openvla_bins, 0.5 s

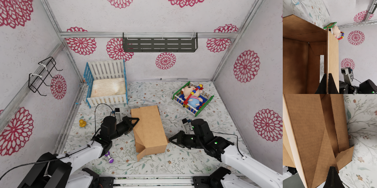R 162 247 693, -71 21 68, 66 52 53, 0. L -24 147 726, 75 -29 59, 32 -63 -71, 2. Camera 803, -1 -64 -77

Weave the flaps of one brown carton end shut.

114 131 127 129 128 128 0 128 128 128 128 128 128 0
